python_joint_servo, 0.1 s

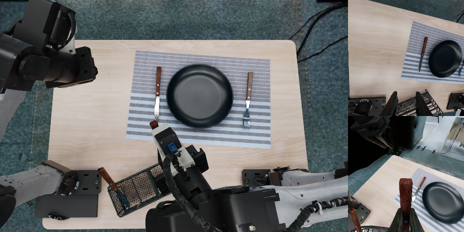R joints 99 80 83 -59 54 52, 87 21 312, 75 44 -49, 49 -87 -3, 12. L joints -24 80 94 -85 4 -33, 248 189 271, 26 -19 -95, 13 -96 23, 26. Camera 26 6 858, 20 -1 -98, 0 -100 1
right.servo_j([1.721, 1.403, 1.448, -1.025, 0.944, 0.913])
right.gripper.move(0.012)
left.servo_j([-0.417, 1.398, 1.640, -1.487, 0.067, -0.583])
left.gripper.move(0.026)

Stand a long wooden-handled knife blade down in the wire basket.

right.servo_j([1.728, 1.393, 1.458, -1.005, 0.984, 0.933])
right.gripper.move(0.000)
left.gripper.move(0.027)
